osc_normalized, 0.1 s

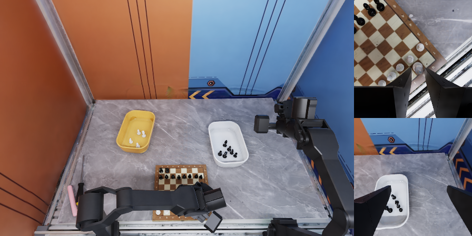R 352 -307 298, 78 0 -62, -1 -100 -1, 86. L 104 -27 67, 25 -21 -94, -65 -76 0, 19. Camera -128 55 878, 65 0 -76, 0 -100 0

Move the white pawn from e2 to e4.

[0.000, 0.000, 0.000, 0.000, 0.000, 0.000, -1.00, 0.003, 0.007, 0.032, 0.004, 0.001, -0.021, 0.52]
